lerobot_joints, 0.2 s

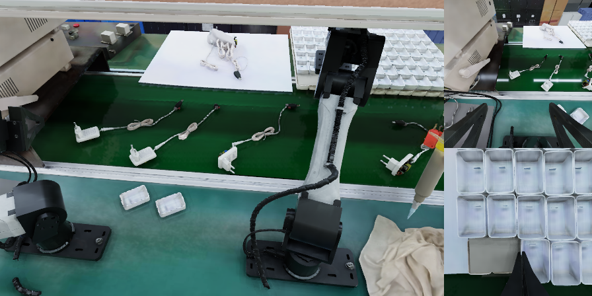R joints -13 154 144 -55 -5 -10, 601 -363 39, 44 -1 -90, -3 -100 0, 1. L joints -53 9 52 -91 -43 -36, 109 285 229, 84 1 -53, 1 -100 -1, 94. Camera -227 -126 554, 68 8 -73, 11 -99 -2
{"right_j1.pos": -12.9, "right_j2.pos": 153.9, "right_j3.pos": 144.3, "right_j4.pos": -54.8, "right_j5.pos": -5.1, "right_j6.pos": -10.1, "right_grip.pos": 1, "left_j1.pos": -52.8, "left_j2.pos": 8.9, "left_j3.pos": 52.5, "left_j4.pos": -90.7, "left_j5.pos": -42.9, "left_j6.pos": -36.0, "left_grip.pos": 100}

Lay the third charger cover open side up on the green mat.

{"right_j1.pos": -12.9, "right_j2.pos": 154.3, "right_j3.pos": 145.5, "right_j4.pos": -55.8, "right_j5.pos": -5.0, "right_j6.pos": -10.0, "right_grip.pos": 0, "left_j1.pos": -52.8, "left_j2.pos": 8.9, "left_j3.pos": 52.5, "left_j4.pos": -90.7, "left_j5.pos": -42.9, "left_j6.pos": -36.0, "left_grip.pos": 100}
